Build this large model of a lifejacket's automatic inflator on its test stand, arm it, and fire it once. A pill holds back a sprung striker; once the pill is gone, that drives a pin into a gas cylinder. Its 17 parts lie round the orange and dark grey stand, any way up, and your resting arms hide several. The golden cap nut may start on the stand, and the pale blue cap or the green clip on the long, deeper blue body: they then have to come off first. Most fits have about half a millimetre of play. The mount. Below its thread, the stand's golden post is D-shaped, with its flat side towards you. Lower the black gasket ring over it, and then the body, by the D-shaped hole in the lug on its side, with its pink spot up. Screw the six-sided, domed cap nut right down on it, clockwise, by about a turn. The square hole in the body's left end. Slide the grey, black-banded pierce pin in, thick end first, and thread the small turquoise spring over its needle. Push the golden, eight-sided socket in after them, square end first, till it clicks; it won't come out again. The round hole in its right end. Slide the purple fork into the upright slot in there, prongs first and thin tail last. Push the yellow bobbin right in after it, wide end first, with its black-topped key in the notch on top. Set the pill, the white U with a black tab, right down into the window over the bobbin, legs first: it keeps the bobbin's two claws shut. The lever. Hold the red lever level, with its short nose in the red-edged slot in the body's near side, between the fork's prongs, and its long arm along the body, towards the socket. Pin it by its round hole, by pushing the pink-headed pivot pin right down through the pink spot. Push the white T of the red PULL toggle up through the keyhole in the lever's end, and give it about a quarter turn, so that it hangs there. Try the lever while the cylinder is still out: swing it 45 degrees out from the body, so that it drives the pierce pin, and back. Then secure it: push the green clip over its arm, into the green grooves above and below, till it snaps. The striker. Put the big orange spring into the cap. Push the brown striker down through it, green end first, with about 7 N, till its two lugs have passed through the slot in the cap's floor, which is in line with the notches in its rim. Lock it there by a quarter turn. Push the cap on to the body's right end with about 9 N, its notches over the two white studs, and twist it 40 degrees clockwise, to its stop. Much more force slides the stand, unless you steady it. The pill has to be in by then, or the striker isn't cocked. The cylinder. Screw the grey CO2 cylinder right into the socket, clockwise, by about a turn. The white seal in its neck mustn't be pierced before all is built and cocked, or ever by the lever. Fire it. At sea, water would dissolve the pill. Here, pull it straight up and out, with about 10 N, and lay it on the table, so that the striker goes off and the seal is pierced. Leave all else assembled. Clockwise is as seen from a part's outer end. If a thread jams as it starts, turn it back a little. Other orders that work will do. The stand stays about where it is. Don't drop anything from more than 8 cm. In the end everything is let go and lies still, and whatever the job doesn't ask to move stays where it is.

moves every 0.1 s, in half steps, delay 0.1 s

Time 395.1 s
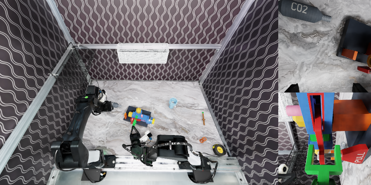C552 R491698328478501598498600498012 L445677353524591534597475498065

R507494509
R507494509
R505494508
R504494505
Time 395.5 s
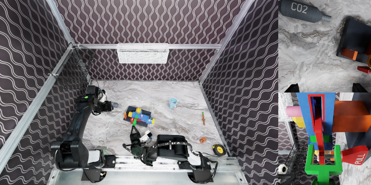C552 R491698329479501598499600499012 L445677353524591534597475498065

R503494502
R502494501
R500494500
R500494500
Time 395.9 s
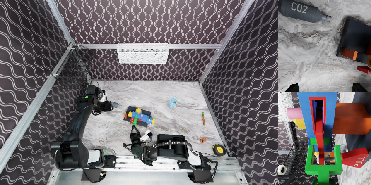C552 R492698329479501598501600499012 L445677353524591534597475498065

R500494500
R500494500
R500494500
R500494500
R500494500
R500494500
R500494500
R500494500
R500496500
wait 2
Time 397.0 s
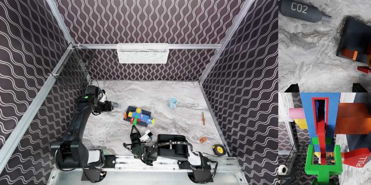C552 R492697329479501598500600499012 L445677353524591534597475498065

hold
R501498505
R504498509
R504496514502502501490
R504496514
R501498510
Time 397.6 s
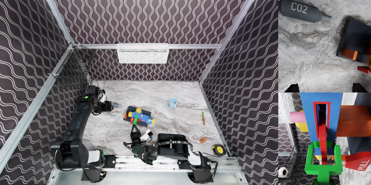C552 R492697330480501598499600499012 L445677353524591534597475498065

R498500503
hold
R496502500
R496502500
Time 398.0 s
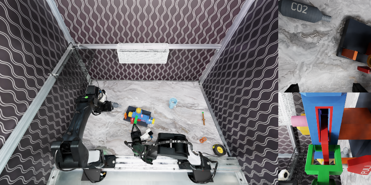C552 R493696331481500598498600500012 L445677353524591534597475498065

R496504500
R498504499
R498504499
hold
R500504500
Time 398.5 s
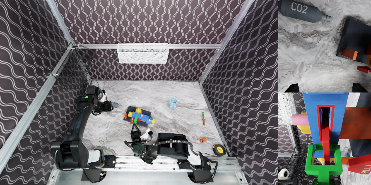C552 R493696331480500598499600500012 L445677353524591534597475498065

R500504500
R500504500
R500504500
R502504501
R502504501
R500504500
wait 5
R500504504
R502506508
R503506511500498500490
R504508514
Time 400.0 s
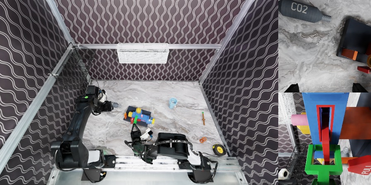C552 R492696332480500598499600500012 L445677353524591534597475498065

R506508517
R510508522
R508504521
R507502520501502498490
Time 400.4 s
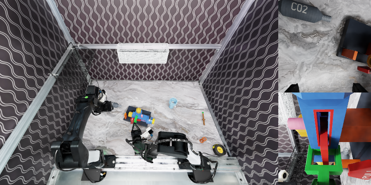C552 R493696334479500598499600500012 L445677353524591534597475498065

R504502514
R502502508
R501502505
R501502505
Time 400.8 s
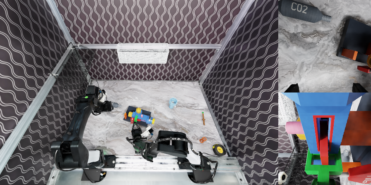C552 R494696335479500598500600500012 L445677353524591534597475498065

R503502506
R501502505
R501502505
R501502505
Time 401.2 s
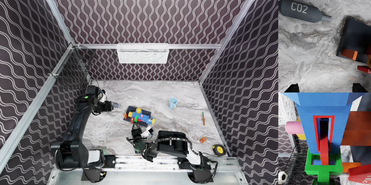C552 R494696335479500598500600500012 L445677353524591534597475498065

R501502505
R501502505
R502502504
R502502504
R502502504500500500514
R500502504500500500509
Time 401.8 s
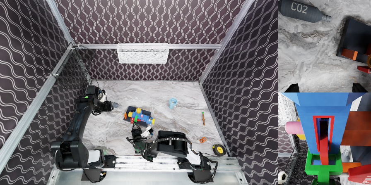C552 R494696335479500598499600500012 L445677353524591534597475498065

R507492476499500497514
R508480435499498497506
R511474425499498497505
R525434426500500496509
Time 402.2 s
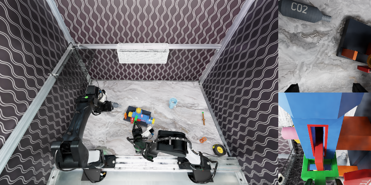C552 R495698333480501598503600500025 L445677353524591534597475498065

R534400441501502494509
R547390467500508488513
R550404483500510479509
R549434496498508468512
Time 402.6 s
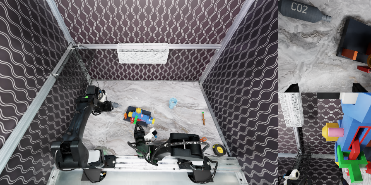C552 R499683328482500598502600501038 L445677353524591534597475498065

R549456503496506460509
R552462510495506458506
R558462516495506458500
R559462518494506459500
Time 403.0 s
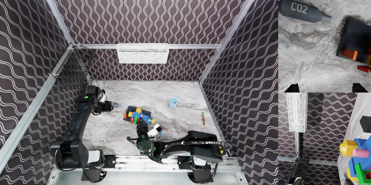C552 R506673331488503599515599499048 L445677353524591534597475498065

R559462518492504458500
R561462519490502457500
R561460522490502457500
R566458522489502459500
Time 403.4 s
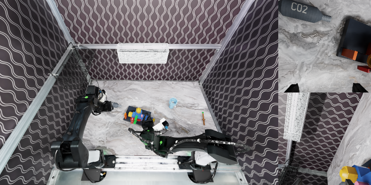C552 R518665337496509599533594493048 L445677353524591534597475498065

R568460522487502460500
R549470511489498468500
R551472509487498467500
R558476508485498466500
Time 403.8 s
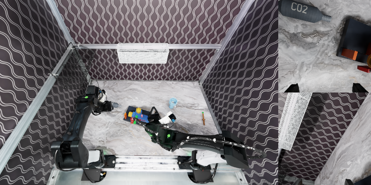C552 R528660342501515599546588486048 L445677353524591534597475498065

R558474508486498469500
R566470506487498471500
R569472506485498470500
R575474507483498469500
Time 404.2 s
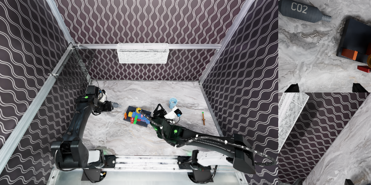C552 R540657346508521597557579478048 L445677353524591534597475498065

R578476502481498470500
R580478498478498471500
R581482496478498471500
R553486492483496478500
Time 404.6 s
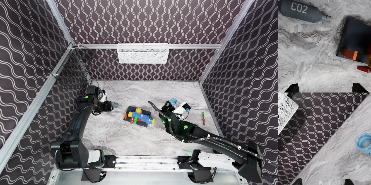C552 R554654349516529594565569468048 L445677353524591534597475498065

R554490487483494478500
R560492484480494479500
R580488487478498478500
R556482484484496484500
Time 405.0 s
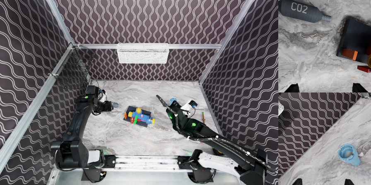C552 R566654349522537590571557459048 L445677353524591534597475498065

R552486479483492485500
R556494475480492483500
R575496475476496481500
R553490478482494487500
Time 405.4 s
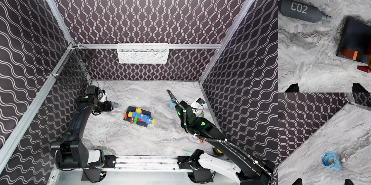C552 R578653348528545585573547451048 L445677353524591534597475498065

R546494474481492489500
R549500468479490488500
R569500462477494489500
R546494469484492491500
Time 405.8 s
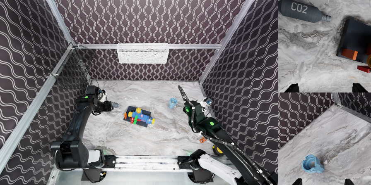C552 R590654345533553578574536444048 L445677353524591534597475498065

R539496465482490492500
R539504461479490492500
R557506455475492492500
R537498461482492494500
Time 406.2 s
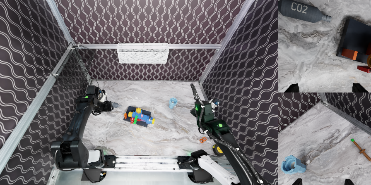C552 R600656340538561570574526438048 L445677353524591534597475498065

R529502459481488496500
R526508455479486497500
R545514443476492497500
R525506457483490497500
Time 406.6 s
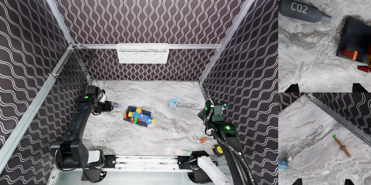C552 R610659333541569560572517433048 L445677353524591534597475498065

R515510455483486502500
R512516452480484502500
R527524439476490502500
R510516455483488502500
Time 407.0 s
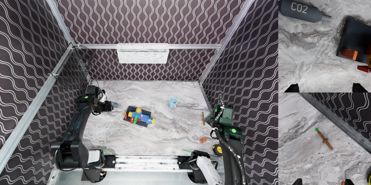C552 R617663325541576550570509429048 L445677353524591534597475498065

R499526455481484505500
R494536450479486508500
R501548436475490511500
R492542451481488509500
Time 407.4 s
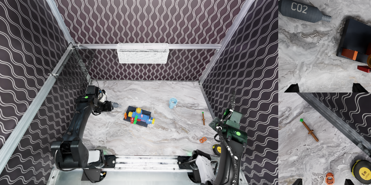C552 R621667316539582541568504427048 L445677353524591534597475498065

R477554456481486512500
R470564459480486514500
R467578453478490517500
R473558463483492513500
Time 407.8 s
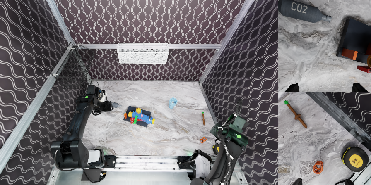C552 R621675309534589532568500427048 L445677353524591534597475498065

R466560482488492512500
R463564499493492512500
R464570502493494512500
R473558507498498508500
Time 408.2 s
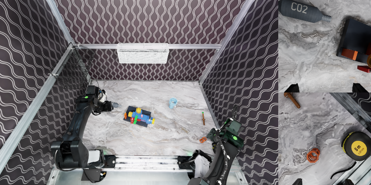C552 R616686306525594525571500429048 L445677353524591534597475498065

R485532510
R489524515
R491522516505502499500
R488524516
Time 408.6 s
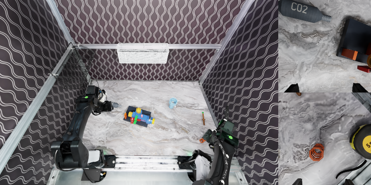C552 R614691307523594524571501430048 L445677353524591534597475498065

R490524513
R493520512503502499500
R493520512
R493520512
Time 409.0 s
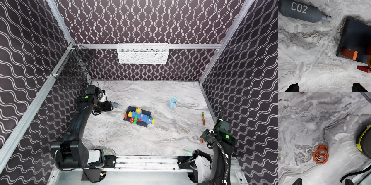C552 R613694308523594524570501429048 L445677353524591534597475498065

R491520511
R493514508
R494510506
R495506504
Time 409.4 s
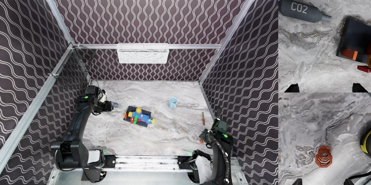C552 R613696310523594524570501429048 L445677353524591534597475498065

R496506502
R495506501
R495506501
R496504500
